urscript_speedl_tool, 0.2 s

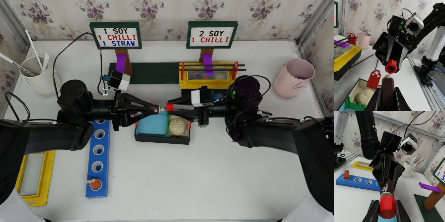R 14 529 309, -100 0 0, 0 -29 96, 22. L -53 541 310, 100 2 2, 3 -35 -94, 18. Camera 717, 0 87 49, 100 0 0

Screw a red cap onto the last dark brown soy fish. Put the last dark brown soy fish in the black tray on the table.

speedl(in_tool([0.003, 0.002, 0.000, 0.00, 0.00, -0.02]), a=5) # right
rq_move(206) # right
speedl(in_tool([0.002, 0.001, 0.000, 0.00, 0.00, 0.00]), a=5) # left
rq_move(220) # left
